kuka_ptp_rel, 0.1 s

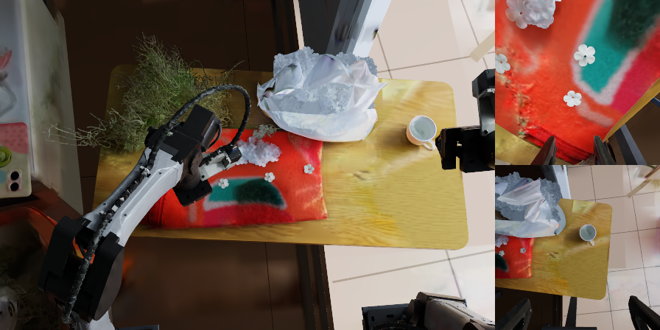R joints -12 76 97 -83 -7 -12, 276 -351 314, 48 2 -87, 2 -100 -1, 93. L joints -32 110 82 -62 0 33, 302 122 73, 2 0 -100, -91 -42 -1, 37. Camera 4 30 1124, 31 -2 -95, -8 -100 0

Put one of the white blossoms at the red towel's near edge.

L: PTP_REL {A1 -0.10, A2 0.65, A3 0.28, A4 -0.04, A5 -0.02, A6 0.56}
L: GRIP(36.1)
